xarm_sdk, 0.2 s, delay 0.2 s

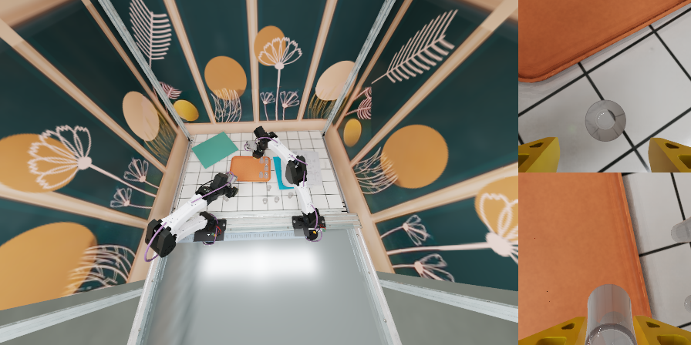R 454 9 119, 21 40 -89, 96 -27 11, 25. L 211 162 101, 49 -34 -80, -56 -83 0, 51. Camera -167 -11 946, 49 0 -87, -3 -100 -2
right.set_servo_cartesian([453.9, 9.2, 118.7, 173.3, -25.8, 77.5])
right.set_gripper_position(227)
left.set_servo_cartesian([210.8, 162.2, 101.3, 179.8, -36.6, -33.8])
left.set_gripper_position(465)

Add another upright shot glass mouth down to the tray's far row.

right.set_servo_cartesian([456.2, 9.3, 97.7, 176.4, -23.8, 76.2])
right.set_gripper_position(102)
left.set_servo_cartesian([217.4, 156.8, 84.2, 179.5, -33.5, -33.7])
left.set_gripper_position(416)
